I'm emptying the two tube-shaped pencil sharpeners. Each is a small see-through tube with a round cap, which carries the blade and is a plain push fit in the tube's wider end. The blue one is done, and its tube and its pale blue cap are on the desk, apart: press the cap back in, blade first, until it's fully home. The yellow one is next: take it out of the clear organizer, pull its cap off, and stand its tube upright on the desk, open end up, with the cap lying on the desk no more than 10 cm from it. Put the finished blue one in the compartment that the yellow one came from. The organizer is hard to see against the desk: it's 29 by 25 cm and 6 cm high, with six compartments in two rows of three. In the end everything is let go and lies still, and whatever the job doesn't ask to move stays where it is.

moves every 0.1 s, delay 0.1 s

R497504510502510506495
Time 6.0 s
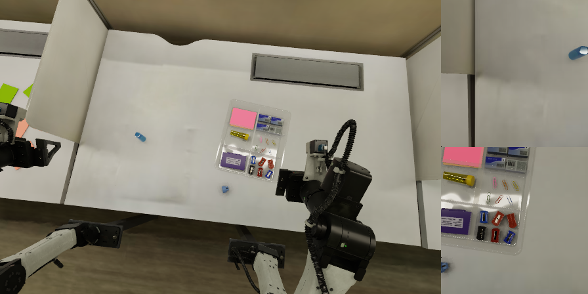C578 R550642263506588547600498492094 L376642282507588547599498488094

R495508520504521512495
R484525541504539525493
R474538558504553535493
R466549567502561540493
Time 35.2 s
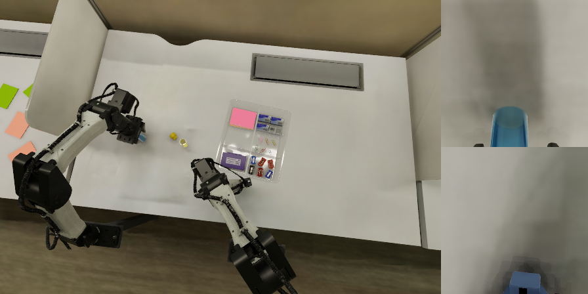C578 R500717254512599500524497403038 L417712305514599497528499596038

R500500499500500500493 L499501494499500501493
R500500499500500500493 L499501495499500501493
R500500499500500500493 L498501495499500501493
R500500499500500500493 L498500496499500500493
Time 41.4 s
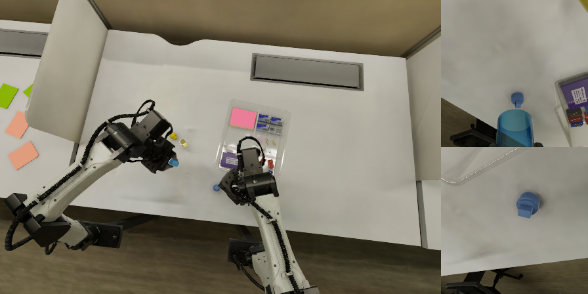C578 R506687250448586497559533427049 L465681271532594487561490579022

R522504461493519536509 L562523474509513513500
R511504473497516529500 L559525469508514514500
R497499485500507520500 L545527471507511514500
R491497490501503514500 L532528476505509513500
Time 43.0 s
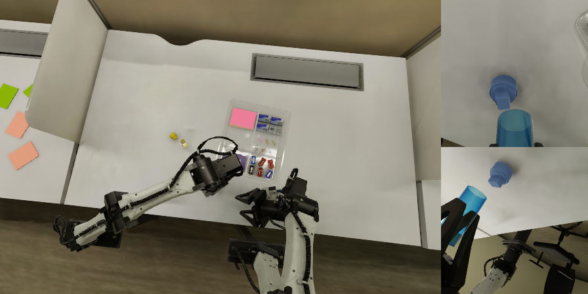C578 R513688240423563508528545415058 L495701256513599489579497561022

L496501501
hold
hold
hold
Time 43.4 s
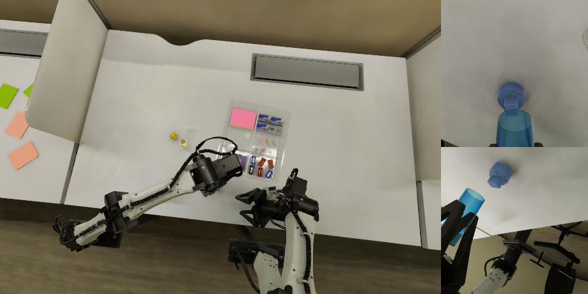C578 R513688240422563508528545415058 L493701256510599489579498561022

hold
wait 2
L502501497
L503503495500501501500
L504506493
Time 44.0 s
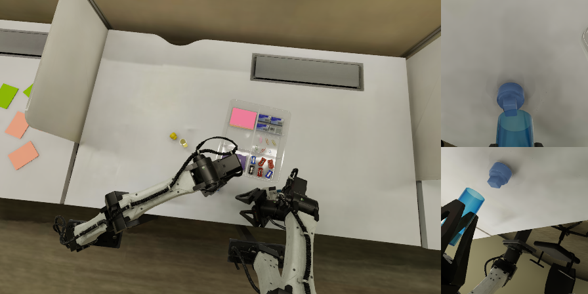C578 R513688240422563508528545415058 L494701256510599489579498562022

L504509491499502502500
L503510490499503502500
L503510491499502502500
L502507494
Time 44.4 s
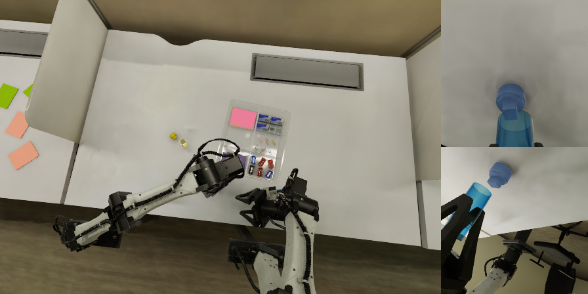C578 R513688240422563508528545415058 L494703255509599489579500561022

L501503495
L501501496
L501500496
L501500496
L501500496
L501500496
L501500497
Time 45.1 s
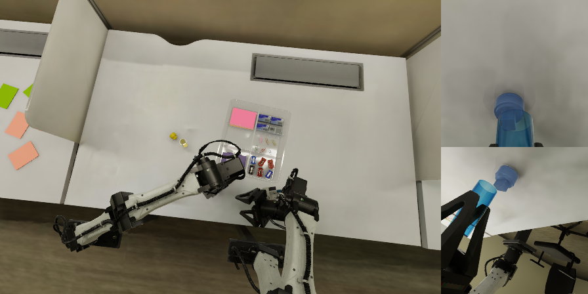C578 R513688240422563508528545415058 L494705254508599488580501560022

hold
hold
hold
hold
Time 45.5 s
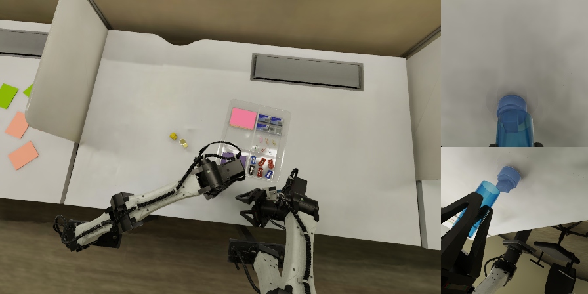C578 R513688240423563507528544415058 L494705253507599488580502560022

L501498501
L501498501
L501498501
L502497502
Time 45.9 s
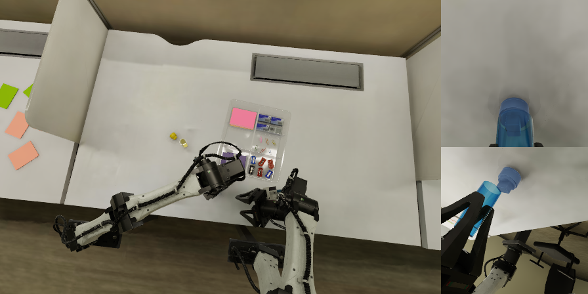C578 R513688240423563507528545415058 L494706253506599488580502560022

L503496502
L503496502
L504490502501500497500
L504484502502500496500
L504484502502500496500
L504484502502500496500
L505484500502501496500
L505484498502501496500
L506485495502502496500
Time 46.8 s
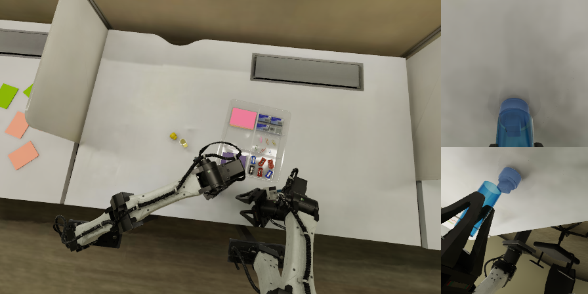C578 R513688240423563508528545415058 L494705253507599488580502560022

L506487492502503497500
L506487492501503497500
L505488493501502497500
L504488496501502497500
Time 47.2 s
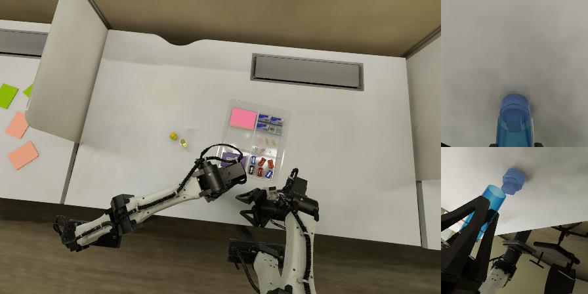C578 R513688240423563508528545415058 L495705251507599488581501558022

L503489498501501497500
L502489498501501497500
L502489498501501497500
L502490498
L501491498
